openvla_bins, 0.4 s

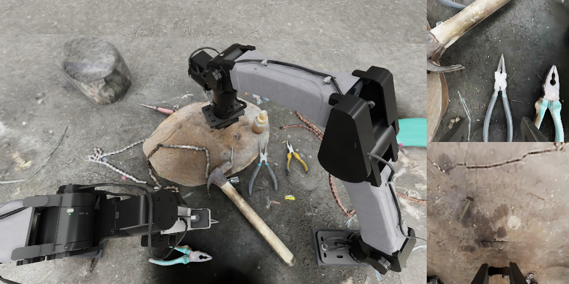R 26 -51 600, -1 39 92, 90 -39 17, 21. L -73 179 453, 48 32 82, 1 93 -37, 55. Camera 808, 0 -40 -92

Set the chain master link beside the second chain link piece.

128 130 133 126 130 129 48 112 93 133 137 130 132 151
